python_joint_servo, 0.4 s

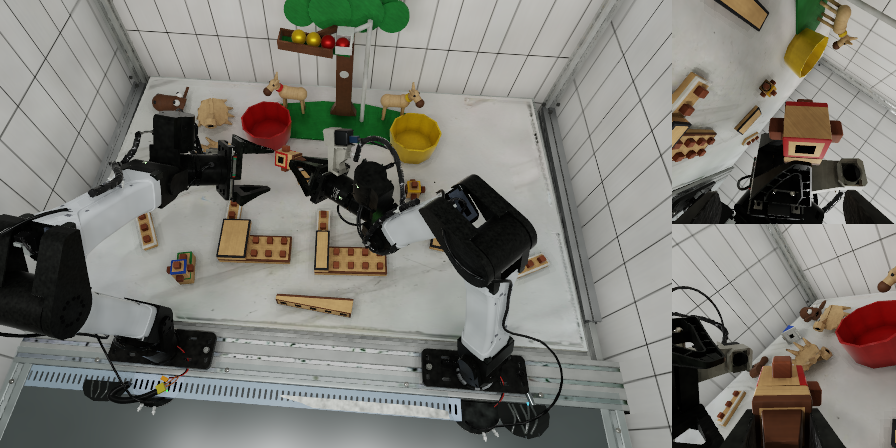R joints 41 112 47 64 -16 32, 355 67 172, 54 84 -2, 70 -46 -55, 30. L joints -8 78 45 -6 49 -89, 325 129 186, 38 -82 -43, 64 -10 76, 75. Camera -147 -41 847, 48 3 -88, 7 -100 1
right.servo_j([0.719, 1.947, 0.815, 1.113, -0.284, 0.560])
right.gripper.move(0.030)
left.servo_j([-0.131, 1.362, 0.780, -0.110, 0.863, -1.561])
left.gripper.move(0.075)

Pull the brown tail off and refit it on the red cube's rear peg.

right.servo_j([0.638, 2.011, 1.238, 0.286, -0.268, 0.043])
right.gripper.move(0.000)
left.servo_j([-0.125, 1.342, 0.772, -0.135, 0.856, -1.536])
